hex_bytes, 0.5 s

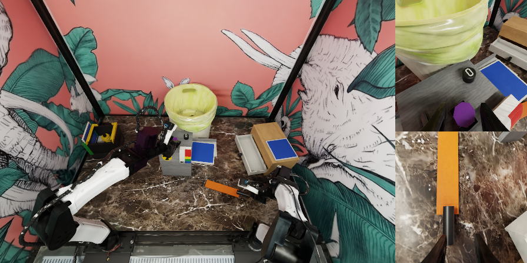R 266 838 332, -44 82 36, 31 -24 92, 35. L -86 655 483, 53 47 70, 80 0 -60, 42. Camera 904, 2 77 63, 100 -3 0

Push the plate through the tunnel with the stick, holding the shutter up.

77981781A89B82B878A3B8008008008008008008E1
